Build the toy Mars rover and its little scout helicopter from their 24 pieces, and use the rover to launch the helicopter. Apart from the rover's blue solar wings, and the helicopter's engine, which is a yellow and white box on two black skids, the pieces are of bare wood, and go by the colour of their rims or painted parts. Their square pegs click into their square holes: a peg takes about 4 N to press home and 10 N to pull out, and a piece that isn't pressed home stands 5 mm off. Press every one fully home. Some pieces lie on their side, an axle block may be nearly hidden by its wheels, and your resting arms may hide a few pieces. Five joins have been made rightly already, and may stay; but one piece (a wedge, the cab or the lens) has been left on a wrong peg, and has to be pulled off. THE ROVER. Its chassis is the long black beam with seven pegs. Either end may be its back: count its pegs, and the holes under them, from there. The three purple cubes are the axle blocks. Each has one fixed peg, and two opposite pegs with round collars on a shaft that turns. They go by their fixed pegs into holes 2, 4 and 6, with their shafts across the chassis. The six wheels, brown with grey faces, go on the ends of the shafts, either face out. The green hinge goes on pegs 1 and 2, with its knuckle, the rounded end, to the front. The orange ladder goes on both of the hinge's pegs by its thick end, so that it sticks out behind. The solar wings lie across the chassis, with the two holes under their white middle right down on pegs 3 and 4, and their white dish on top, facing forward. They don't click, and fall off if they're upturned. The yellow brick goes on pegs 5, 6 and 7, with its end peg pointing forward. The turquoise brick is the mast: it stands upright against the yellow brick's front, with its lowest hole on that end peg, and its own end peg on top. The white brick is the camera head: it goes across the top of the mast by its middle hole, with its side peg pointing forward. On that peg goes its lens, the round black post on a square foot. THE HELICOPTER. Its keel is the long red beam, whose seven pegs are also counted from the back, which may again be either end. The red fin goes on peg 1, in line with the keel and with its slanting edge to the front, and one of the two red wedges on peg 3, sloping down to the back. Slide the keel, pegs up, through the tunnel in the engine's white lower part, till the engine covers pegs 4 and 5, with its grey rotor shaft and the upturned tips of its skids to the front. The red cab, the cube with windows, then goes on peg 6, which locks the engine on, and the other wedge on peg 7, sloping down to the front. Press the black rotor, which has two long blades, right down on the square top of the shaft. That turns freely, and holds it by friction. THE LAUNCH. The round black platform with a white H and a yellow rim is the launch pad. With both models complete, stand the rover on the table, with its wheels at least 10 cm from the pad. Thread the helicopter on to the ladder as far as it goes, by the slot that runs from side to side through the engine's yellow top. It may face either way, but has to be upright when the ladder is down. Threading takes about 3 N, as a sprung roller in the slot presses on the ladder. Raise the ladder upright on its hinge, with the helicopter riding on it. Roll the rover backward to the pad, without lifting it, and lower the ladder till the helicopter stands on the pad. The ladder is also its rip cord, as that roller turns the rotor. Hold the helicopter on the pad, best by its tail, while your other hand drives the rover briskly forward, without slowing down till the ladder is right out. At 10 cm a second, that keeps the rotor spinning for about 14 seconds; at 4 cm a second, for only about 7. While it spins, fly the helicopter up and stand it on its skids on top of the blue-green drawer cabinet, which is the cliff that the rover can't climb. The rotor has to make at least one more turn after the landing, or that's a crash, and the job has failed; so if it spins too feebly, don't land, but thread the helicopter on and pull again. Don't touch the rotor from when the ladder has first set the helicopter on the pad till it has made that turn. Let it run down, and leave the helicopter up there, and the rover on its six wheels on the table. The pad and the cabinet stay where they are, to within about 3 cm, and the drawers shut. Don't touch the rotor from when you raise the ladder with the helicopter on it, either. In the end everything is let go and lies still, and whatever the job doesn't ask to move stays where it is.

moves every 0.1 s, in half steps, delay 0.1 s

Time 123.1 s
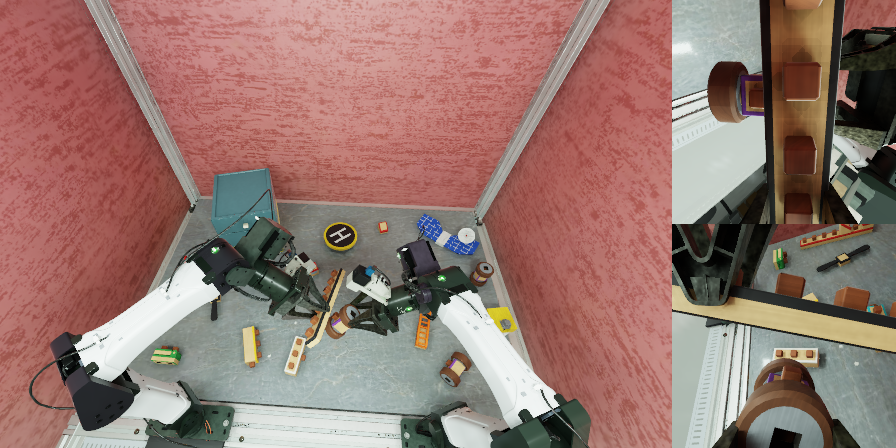C551 R509662317417555493510526596051 L495651313578557474562423516031

R480472493500498506490
R486476492500498506490
R491478493500498506490
R493480494
R493480494
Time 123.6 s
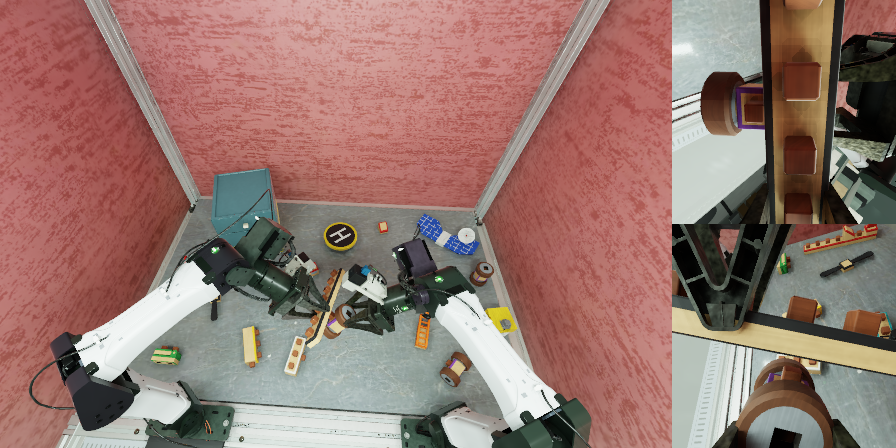C551 R507661317416554493508526596051 L495651313578557474562423516031

R493480494
R495482491
R495488491
R497492493
R500492496
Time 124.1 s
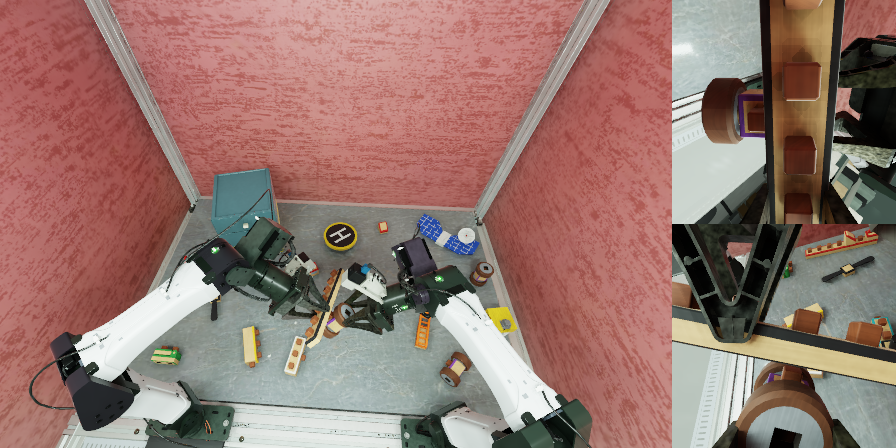C551 R506660316416553492508526596051 L495651313578557474562423516031

R501494497
R501496497
hold
hold
hold
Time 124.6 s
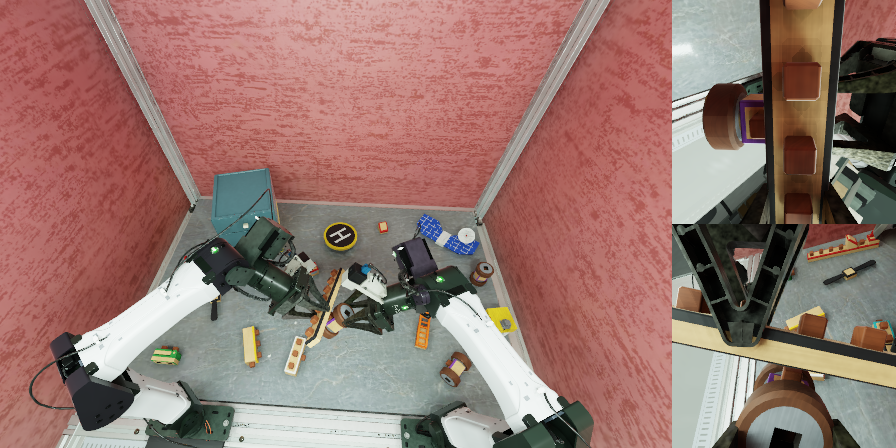C551 R506658316415552492507526596051 L495651313578557474562423516031

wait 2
R512484508
R524464517501498502490
R521468515
R514490509
R505510496493496498490
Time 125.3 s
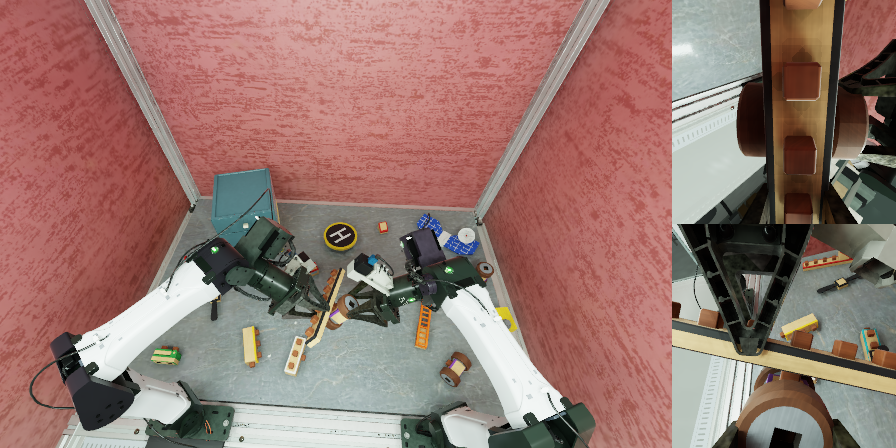C551 R508652318414551494507523597051 L495650314578557474562423516031

R503512497493498498490
R503510501
R501508504
R501506504
hold
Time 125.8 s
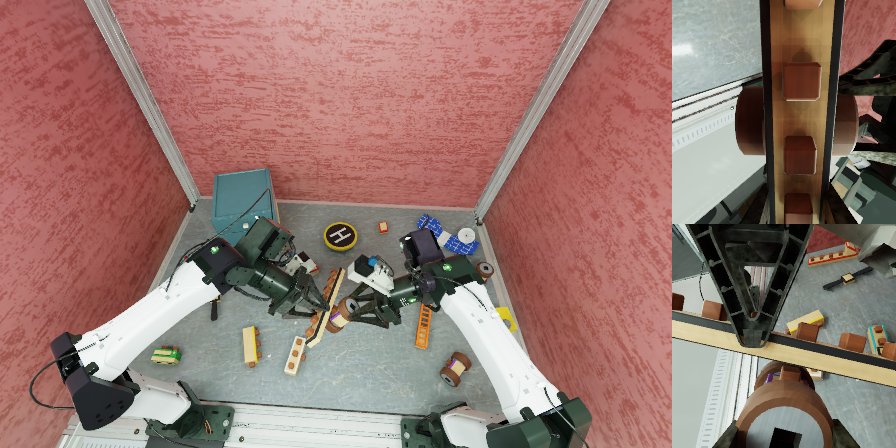C551 R508654317415551491505526596051 L495650314578557474562423516031

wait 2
R499498503497504499490
R497498503495508498490
R497496503495508498490
R495496504497506499490
R497496503
